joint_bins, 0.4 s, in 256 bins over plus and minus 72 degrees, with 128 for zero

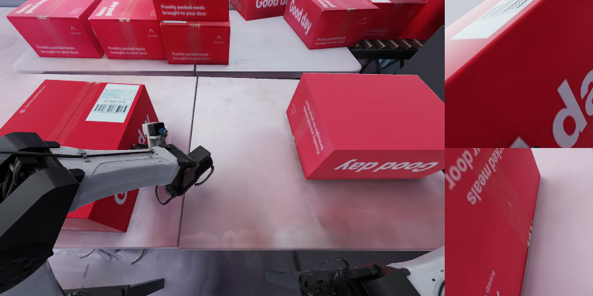R joints -73 165 154 -83 -72 -72, 304 -758 75, 90 30 -31, 17 -91 -37, 0. L joints -43 118 69 -50 -83 -70, 359 205 117, 66 74 -12, 61 -62 -49, 17. Camera 69 -4 555, 54 -6 -84, -6 -100 3

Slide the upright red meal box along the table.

128 128 129 127 128 128 0 136 123 123 137 129 129 51
